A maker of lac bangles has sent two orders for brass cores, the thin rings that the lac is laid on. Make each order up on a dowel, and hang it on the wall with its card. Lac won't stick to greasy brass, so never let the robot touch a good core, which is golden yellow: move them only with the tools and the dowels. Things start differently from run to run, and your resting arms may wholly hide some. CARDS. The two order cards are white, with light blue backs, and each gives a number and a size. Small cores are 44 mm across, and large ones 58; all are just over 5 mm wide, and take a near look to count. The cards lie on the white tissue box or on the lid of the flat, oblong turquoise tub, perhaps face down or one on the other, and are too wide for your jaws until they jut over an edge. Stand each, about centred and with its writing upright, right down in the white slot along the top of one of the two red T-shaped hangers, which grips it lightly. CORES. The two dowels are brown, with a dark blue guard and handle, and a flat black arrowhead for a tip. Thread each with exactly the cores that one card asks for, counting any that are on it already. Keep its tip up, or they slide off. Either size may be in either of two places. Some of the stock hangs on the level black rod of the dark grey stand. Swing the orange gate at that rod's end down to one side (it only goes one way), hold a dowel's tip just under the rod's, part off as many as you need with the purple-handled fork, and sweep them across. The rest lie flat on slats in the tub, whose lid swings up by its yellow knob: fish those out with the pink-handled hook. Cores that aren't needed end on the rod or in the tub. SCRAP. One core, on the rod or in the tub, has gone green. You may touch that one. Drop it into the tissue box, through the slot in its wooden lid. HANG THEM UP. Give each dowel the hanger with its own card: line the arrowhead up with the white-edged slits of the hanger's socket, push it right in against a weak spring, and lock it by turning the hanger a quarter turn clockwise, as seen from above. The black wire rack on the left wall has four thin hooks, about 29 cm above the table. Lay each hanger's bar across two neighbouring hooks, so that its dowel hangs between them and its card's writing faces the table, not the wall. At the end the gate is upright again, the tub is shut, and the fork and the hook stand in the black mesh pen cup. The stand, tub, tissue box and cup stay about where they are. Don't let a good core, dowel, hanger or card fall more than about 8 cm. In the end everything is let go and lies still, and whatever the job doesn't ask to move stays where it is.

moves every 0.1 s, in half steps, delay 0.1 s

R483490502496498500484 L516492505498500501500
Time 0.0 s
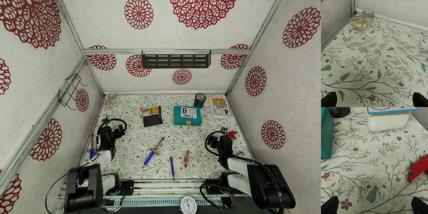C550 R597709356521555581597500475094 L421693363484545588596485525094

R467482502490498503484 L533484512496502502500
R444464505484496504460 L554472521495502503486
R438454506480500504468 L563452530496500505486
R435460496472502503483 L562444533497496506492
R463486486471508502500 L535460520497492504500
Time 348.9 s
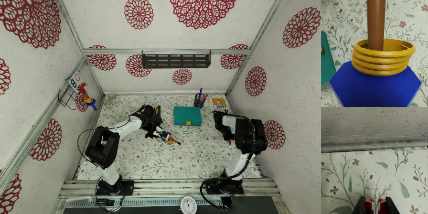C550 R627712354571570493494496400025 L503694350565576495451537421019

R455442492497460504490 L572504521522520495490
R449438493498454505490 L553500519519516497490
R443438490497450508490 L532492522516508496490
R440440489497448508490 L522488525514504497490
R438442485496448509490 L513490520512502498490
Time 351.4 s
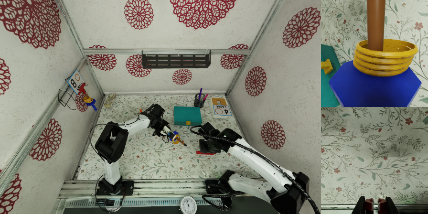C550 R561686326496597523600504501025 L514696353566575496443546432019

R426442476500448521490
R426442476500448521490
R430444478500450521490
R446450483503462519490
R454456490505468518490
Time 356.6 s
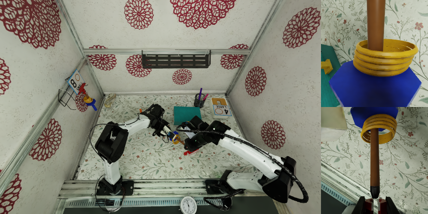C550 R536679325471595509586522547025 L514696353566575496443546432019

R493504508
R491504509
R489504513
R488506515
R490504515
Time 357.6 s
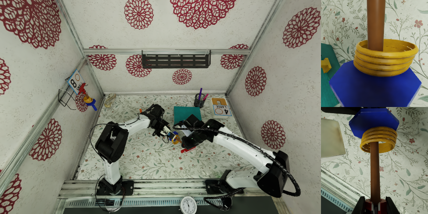C550 R533682329471595509586522546025 L513696354565576496443545432019

R495500507 L502496499
R495498507 L502496499
R496498505 L502496499
R496498505 L502496499
R496498505 L502496499
R496498505 L502496499
R496498505 L504496498
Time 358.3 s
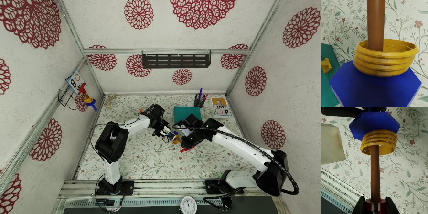C550 R532683329471595509586522547025 L513696354565576496443546432019

R497498504 L504496498
L504496498
L504496498
L504498498
L504498498
L504498498
L504498498
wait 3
R496498502496502509490 L502498499506496490490
R495498503489506517490 L502498499511492483490
R492498502482512530490 L502496499519484472490
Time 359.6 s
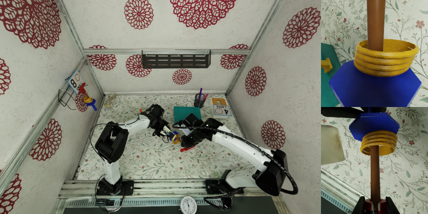C550 R532682330470595508586523545025 L514697354567574497445547431019

R491498500478518536490 L501488506529480469490
R491498500477522542490 L502484512538478464490
R491494505479524542490 L507478521543478462490
R492490506479526542490 L509472525547476460490
R494490505479528542490 L510470527548474459490
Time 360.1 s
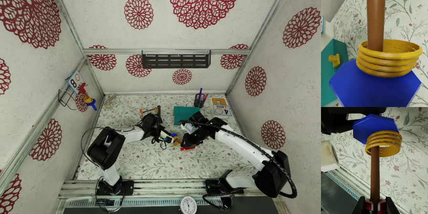C550 R531683329448585494581552528025 L513700351581556514468563429019

R497490506478528543490 L508468528551472460490
R497488506477528542490 L507464530553470459490
R498488510479528541490 L506464533552470461490
R498492510478528539490 L505466531550470462490
R497490508485522531490 L502466529542474473490
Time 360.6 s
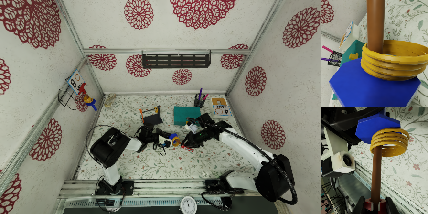C550 R531683328429570490570572506025 L514700351588535531491577437019

R496486509493516522490 L498462526535478481490
R496484509500510513490 L495460525530482489490
R497488508503506510490 L496466522526484493490
R497494506504504507490 L495474521522484495490
R497498506505504504490 L494480519520484496490
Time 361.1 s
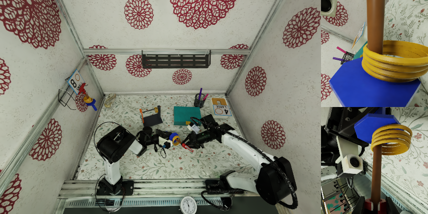C550 R531682329421561491562579495025 L515698353589524538501583444019

R498498505505504502490 L496480518519486497490
R499498503 L499482516517488498490
L500484513512492498490
L499490512509492500490
L499494507504494500490
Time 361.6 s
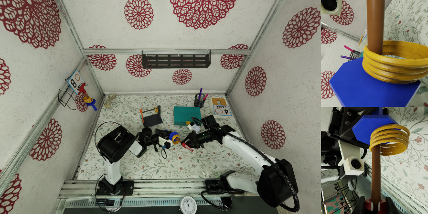C550 R531682330421560494561579495025 L514697354588521543504586450019

L500496504
L500498504
L500496504
L500496504
L500496504
L500496504
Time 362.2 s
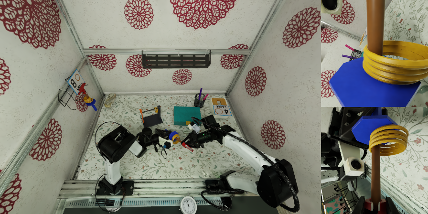C550 R531682330421561495561579496025 L514697354587521544505587451019

L500496504
L502496504
R496500497 L501498502
R496500497 L501496502
R496500497498498501530 L501496502
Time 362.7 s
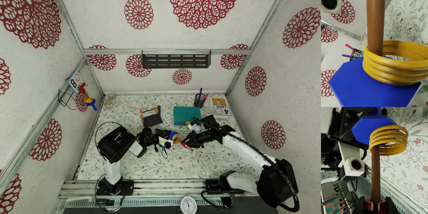C550 R531682330421561495561579496025 L514697354587521545505587451019

R498500496498498501530 L501496502
R499502494496498500521 L497498504
R503506485490498498500 L484506517496494502490
R504508482489498497500 L480510522495492503490
R504506482489498497500 L482510518495492503490
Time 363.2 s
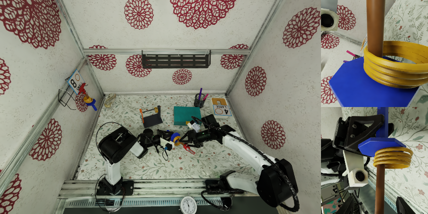C550 R531681332420560497560580498053 L517695352589518542505588453019

R503506485490498498500 L490510512495496503490
R502504490493498499500 L497510504
R499500494 L499508503
L499506503
R500496500
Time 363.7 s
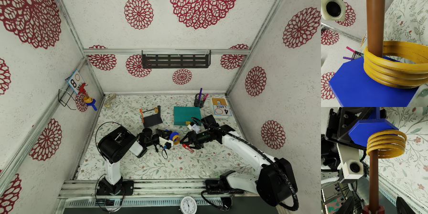C550 R531682330421561494561579494053 L515696354588520544505587452019

R498496501
R508488503
R518482504
R540464504
R559452505
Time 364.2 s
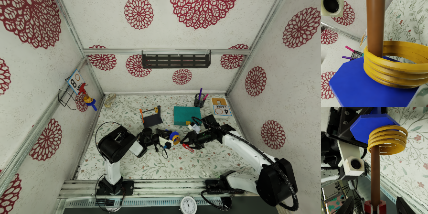C550 R532681330421560493561579494053 L515696354588520544504587451019

R567448499
R566450488
R548470479497492499500
R531484477495492498500
R529498487500494496500
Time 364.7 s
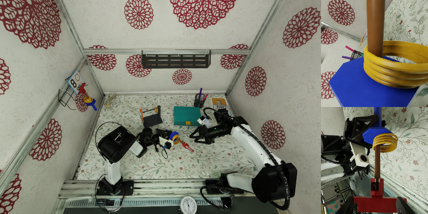C550 R544671333420560497561579496053 L515696354588520544505587451019

R539502506504498491500
R558508528515500485500
R571514540521500480500
R580520544524500474500
R560518527517496477500
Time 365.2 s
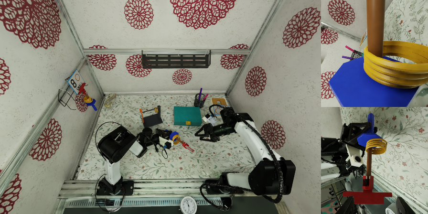C550 R553671337423564502564577500053 L515696354588520544505587451019

R562518528519496476500
R567520533519496476500
R581522543524500472500
R564520532517500477500
R564518532518498475500
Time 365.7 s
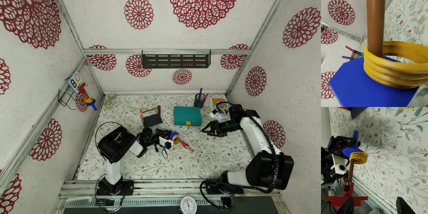C550 R565673345431571511572569509053 L515696354588520544505587451019

R571518540520498474500
R584520553525500471500
R567518542521500475500
R566518540521500475495
R571516544523500474495
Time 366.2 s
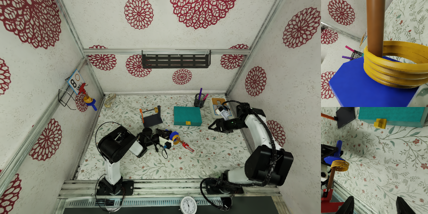C550 R576676352439577521580558516052 L515696354588520544505587451019

R585518555526502473500
R569516545521502475500
R569514545521500475500
R574512549523500474500
R589514557526502473500
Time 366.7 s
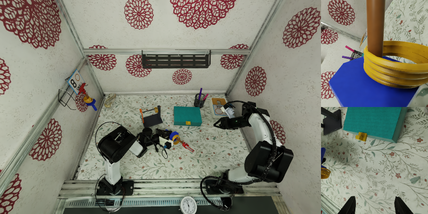C550 R588678360448579532585547522049 L515696354588520544505587451019

R572514546521502475500
R572514546523502474500
R574512551524502474500
R590514559525504471500
R573512548521504475500
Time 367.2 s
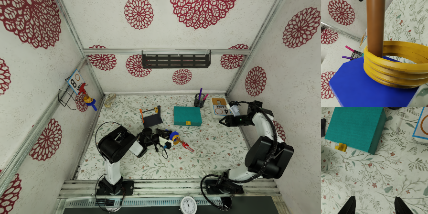C550 R600680368458580543590534527049 L515696354588520544505587451019

R574510551523504474500
R580506553524504474500
R589512557526506473500
R577510548521506475500
R566506544519504476495
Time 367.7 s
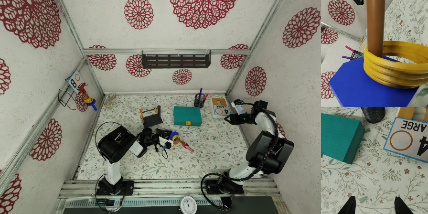C550 R612682377467577554594520528049 L515696354588520544505587451019

R559502539518504479495
R558504537517504480500
R555504532516506483500
R549502528512504485500
R543502525510504485500
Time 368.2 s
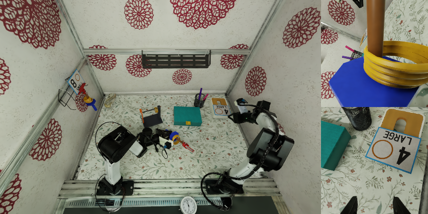C550 R620683382473574562595510529044 L515696354588520544505587451019

R538502521509504486500
R537502519508506489500
R536500517508506489500
R536504517508506489500
R533504515506506490500
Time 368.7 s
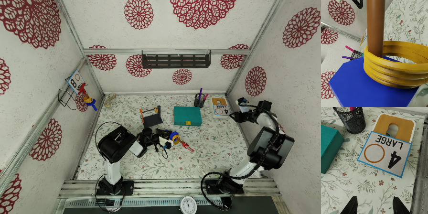C550 R623684385476572565595505530044 L515696354588520544505587451019

R529502512504506491500
R524504508501506493500
R522504507501506493500
R521504505501506493500
R521504505501506493500
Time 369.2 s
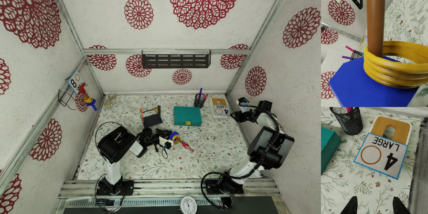C550 R625684386478571566596503529044 L515696354588520544505587451019

R518504504500504496500
R513504502
R507502501
R503496501
R501494502
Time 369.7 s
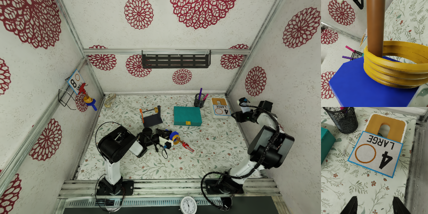C550 R627685386481572566596501527044 L515696354588520544505587451019

R500496500
R498498501
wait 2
R497504499501504506500
R496506500502508512500
R494512501506516524500
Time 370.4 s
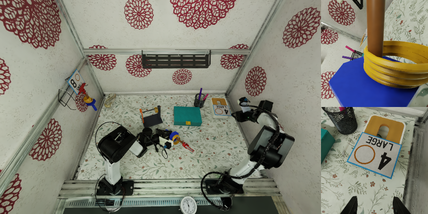C550 R628684387481572567596500527044 L515696354588520544505587451019

R488522499506522537500
R484526499508528545500
R482518505511530551500
R482512509514532552500
R483506511516532552500
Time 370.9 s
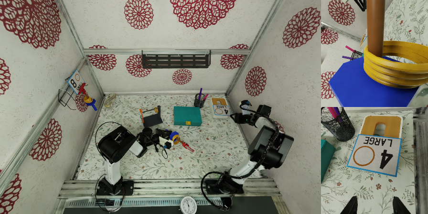C550 R627690387479566572598518513044 L515696354588520544505587451019

R485504510516532552495
R485502510518532552495
R488500511518532552500
R489500513518532552500
R490500512518532552500
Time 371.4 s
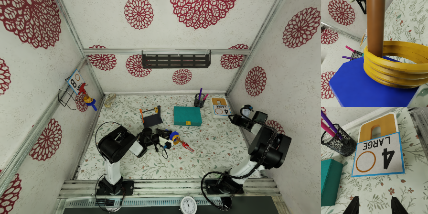C550 R625694387477555580589545495040 L515696354588520544505587451019

R490504512517532550500
R488508511515532551500
R488510511515532551500
R489508513517532550495
R489508513517532550495
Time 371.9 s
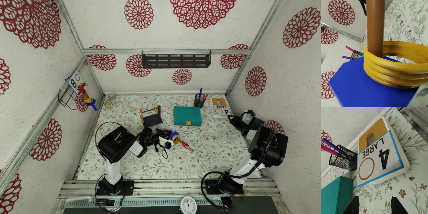C550 R625697388481543588570569481039 L515696354588520544505587451019

R490506512516534548500
R493504513516536548500
R495502512518536547500
R496504509518536547500
R497504506517536545500
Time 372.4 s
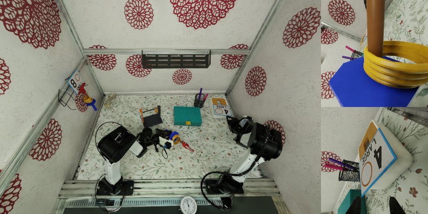C550 R623702389487533594542587475035 L515696354588520544505587451019

R497500506516536543500
R498492505515528533500
R501492502514528531495
R500498500515528533495
R497504499511524530500
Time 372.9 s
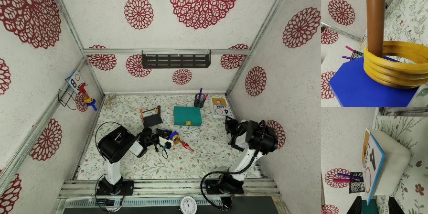C550 R623704391497525597517595475032 L515696354588520544505587451019

R496508497510522528500
R498500496510522527500
R498496496509516518500
R497496495507512512500
R498498492504508507500
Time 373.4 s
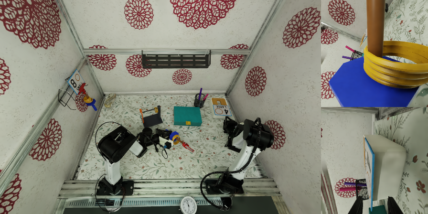C550 R622706392504522598500598478031 L515696354588520544505587451019

R495500491502506504500
R494502492
R494502492
R495502494
R498500496
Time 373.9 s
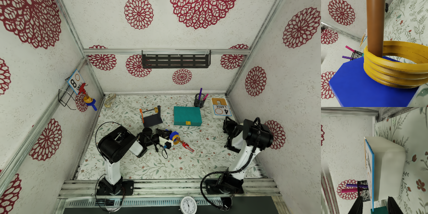C550 R622706391506521598498598479031 L515696354588520544505587451019

hold
hold
hold
R499504498
hold
hold
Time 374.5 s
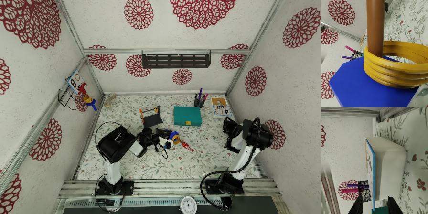C550 R622706391507520598498598480031 L515696354588520544505587451019

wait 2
R499502507
R500502513
R502502529
R504500541
R506498537
R505504531
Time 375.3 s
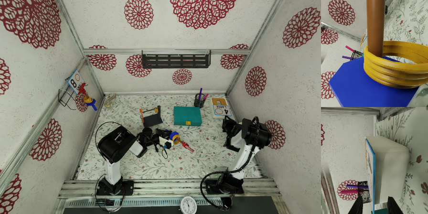C550 R622706394506519598499598481031 L515696354588520544505587451019

R507508526496500502500
R506508529
R505508527
R503506519
R503506519
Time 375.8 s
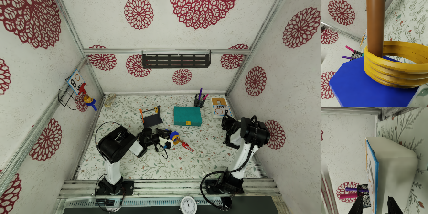C550 R622706399505519598499598481031 L515696354588520544505587451019

R504506520
R504504525
R504504520
R505504513
R506504508
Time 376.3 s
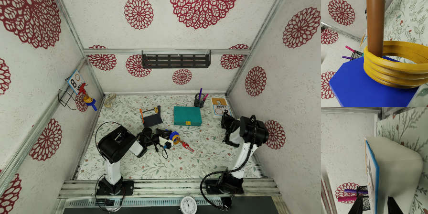C550 R622707401505520598499598480031 L515696354588520544505587451019

R505504506
R505502506
R505500506
R505500504
R504500503
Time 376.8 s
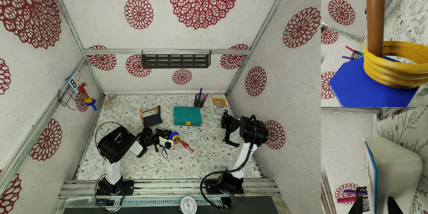C550 R622707402505520598498598480031 L515696354588520544505587451019

hold
hold
hold
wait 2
R501492502500500500494
R501486502500500500494
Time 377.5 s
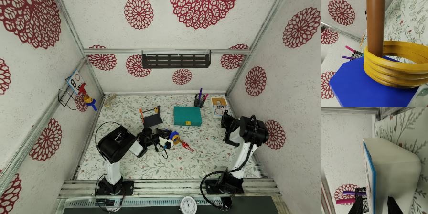C550 R622708402506521598498598479029 L515696354588520544505587451019

R499472503500500500486
R500458504502500499489
R500448504505500497490
R500454504504500498495
R499466503504500498487
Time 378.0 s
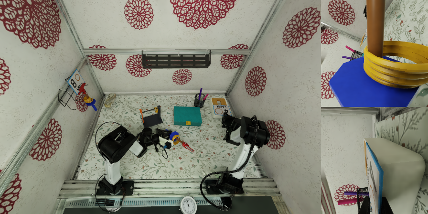C550 R623706402506523597497597477012 L515696354588520544505587451019

R499472503504500498490
R499476503
R496494497
R496494497
R498496496
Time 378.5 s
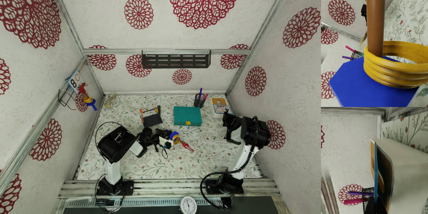C550 R623702403506521598498598479002 L515696354588520544505587451019

R496484497
R498472496
R496448497
R496426497
R497432499
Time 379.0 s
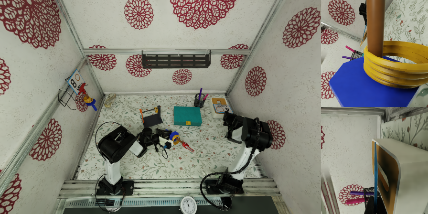C550 R623698403506523597497597477002 L515696354588520544505587451019

R498450501
R499478503
R499492503
R500488504
R501480506506498499499
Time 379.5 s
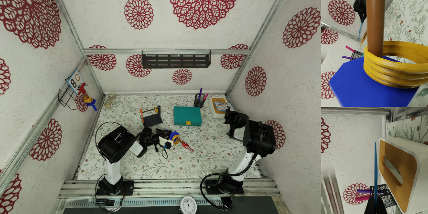C550 R623693402506524597497597476002 L515696354588520544505587451019

R501478506508498498499
R501476506510498497499
R501476506510498497499
R501478506508498498499
R500480504508498498499
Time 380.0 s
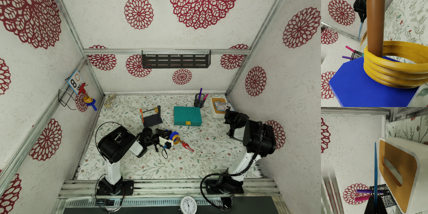C550 R623692402506523597497597477002 L515696354588520544505587451019

R499486503
R498492501
hold
hold
hold
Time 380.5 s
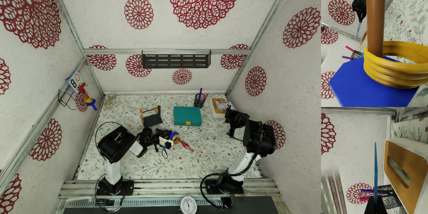C550 R623690403506521598498598480002 L515696354588520544505587451019

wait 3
R492500493500496496499 L490516515497498506490
R486498487502492490499 L480534531490494512490
R476494476505486484499 L468550551482492518490
R467496468506482477499 L462564561477492526490
R461496464507478471499 L458568558472492528490
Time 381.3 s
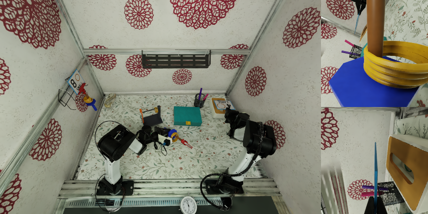C550 R620688402502518598502598482002 L512698360585524547504586449019

R460492462510476468499 L457562556467494531490
R457488462511474465499 L454558554463494533490
R463490465510476468499 L459552542465496532490
R463488463511476465499 L455538539463496533490
R462490461511476465499 L453526536460496535490
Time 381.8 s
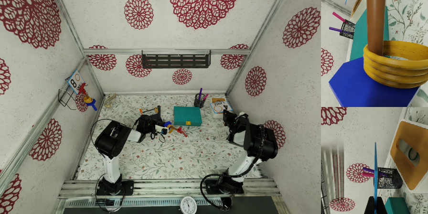C550 R612685395489512599521597491002 L503702377575544550496578438019

R464494462510478468499 L456516532462496531490
R460492458511474465499 L462512518467498527490
R455492454513470459499 L468520499469498523490
R447492447513466457499 L477530483474500518490
R442490447514464454499 L484530479480500513490
